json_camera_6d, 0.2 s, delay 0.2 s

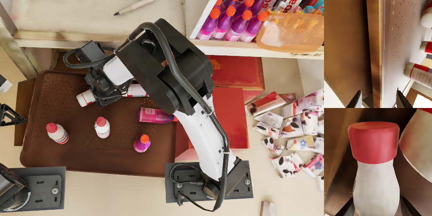R -199 -48 859, -39 17 91, 47 88 4, 56. L -421 37 799, 64 25 73, 76 -12 -64, 41. Camera 1184, 16 -28 -95
{"right": {"position": [-0.199, -0.048, 0.859], "rotation": [0.794, -0.439, 0.421, 0.468, 0.883, 0.038], "gripper": 0.056}, "left": {"position": [-0.421, 0.037, 0.799], "rotation": [0.074, -0.961, 0.265, 0.763, -0.116, -0.636], "gripper": 0.041}}

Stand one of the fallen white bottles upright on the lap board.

{"right": {"position": [-0.201, -0.048, 0.858], "rotation": [0.785, -0.441, 0.435, 0.473, 0.880, 0.039], "gripper": 0.014}, "left": {"position": [-0.421, 0.037, 0.799], "rotation": [0.072, -0.962, 0.265, 0.762, -0.118, -0.636], "gripper": 0.042}}
